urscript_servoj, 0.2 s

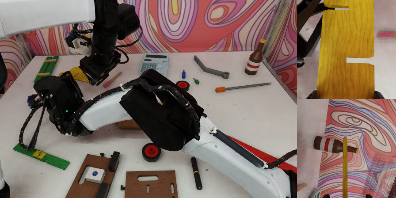R joints 66 153 115 32 55 -95, 394 238 114, 98 19 -5, 2 18 98, 35. L joints -36 115 105 -76 -26 -95, 362 130 143, 29 32 -90, 85 -52 9, 58. Camera -127 -34 495, 74 2 -68, 0 -100 -3
servoj([1.1489, 2.6642, 2.0134, 0.5575, 0.9545, -1.6609]) # right
rq_move(162) # right
servoj([-0.6358, 2.0075, 1.8348, -1.3324, -0.4515, -1.6564]) # left
rq_move(102) # left

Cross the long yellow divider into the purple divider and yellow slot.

servoj([1.1364, 2.6894, 2.0659, 0.5142, 0.9154, -1.6629]) # right
rq_move(161) # right
rq_move(210) # left
